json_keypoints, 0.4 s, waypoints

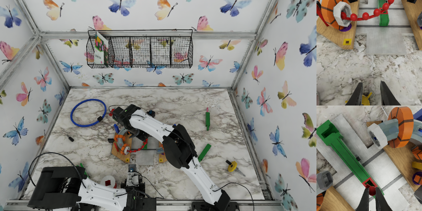R 330 7 81, 23 -28 -93, -61 -79 8, 12. L 128 45 39, 78 0 -62, 0 -100 1, 29. Camera -122 -60 883, 63 0 -78, 0 -100 0
{"right": {"points": [301.8, 40.6, 193.0, 339.6, 20.2, 79.8, 320.0, -5.5, 82.5]}, "left": {"points": [34.5, 45.0, 113.8, 128.4, 20.5, 39.1, 128.3, 69.1, 38.9]}}

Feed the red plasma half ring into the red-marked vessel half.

{"right": {"points": [312.7, 35.1, 182.4, 342.5, 21.5, 66.0, 325.1, -2.8, 68.2]}, "left": {"points": [34.1, 46.0, 114.1, 127.9, 20.9, 39.5, 128.1, 69.9, 39.3]}}
